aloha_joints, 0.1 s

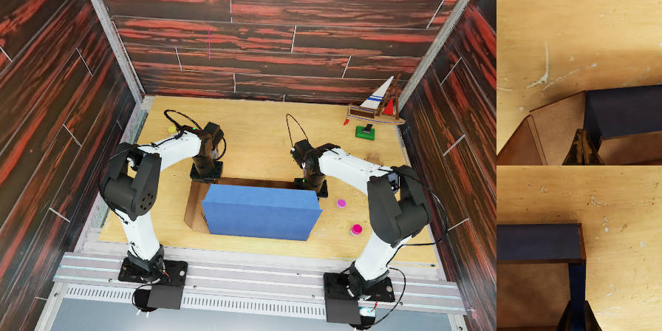R joints 29 101 66 -57 0 29, 256 -161 55, -5 -2 -100, 0 -100 2, 9. L joints -22 104 70 -54 6 -20, 301 168 56, -1 -11 -99, -3 -99 11, 0. Camera -159 16 883, 55 3 -84, 7 -100 1
[-0.376, 1.815, 1.223, -0.935, 0.104, -0.347, 0.00, 0.505, 1.757, 1.147, -1.001, -0.005, 0.513, 0.09]

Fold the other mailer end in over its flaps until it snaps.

[-0.410, 1.804, 1.193, -0.931, 0.093, -0.412, 0.00, 0.495, 1.796, 1.131, -0.992, -0.029, 0.493, 0.00]
